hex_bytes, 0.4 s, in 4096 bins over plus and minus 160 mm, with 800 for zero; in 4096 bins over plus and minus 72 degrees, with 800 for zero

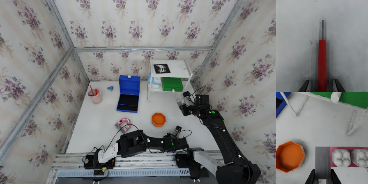R 320 672 418, -22 73 65, 95 0 32, 21. L 274 868 275, 34 74 58, 84 3 -54, 34. Camera 882, 1 77 63, 100 -1 0

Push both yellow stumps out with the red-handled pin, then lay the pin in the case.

800800800800800800FFF7F6803825800800800A4F
